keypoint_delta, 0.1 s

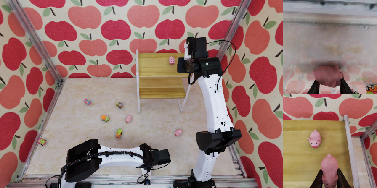R 209 497 586, -1 63 78, 100 0 1, 23. L 23 862 258, 0 92 38, -100 2 -5, 34. Camera 890, 0 78 63, 100 0 0

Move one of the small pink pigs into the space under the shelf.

R499513513504499501495499500 L490471513518511471507503483
